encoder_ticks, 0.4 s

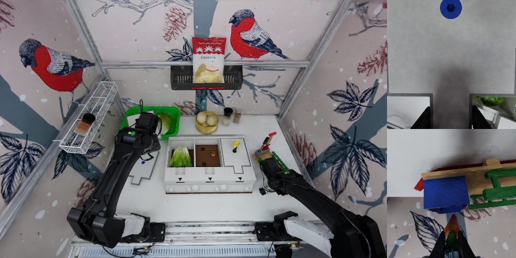R joints 14 62 32 -50 47 -96, 198 -383 105, 30 -67 -67, 94 32 10, 16. L joints -14 77 85 -72 -16 -31, 300 279 268, 47 17 -87, 35 -94 0, 46. Camera -113 78 878, 65 -1 -76, -1 -100 0
2205,2751,2414,1483,2579,954,16,1888,2921,3014,1224,1868,1696,46

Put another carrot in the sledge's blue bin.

2203,2780,2348,1575,2608,951,0,1888,2921,3014,1224,1868,1696,0
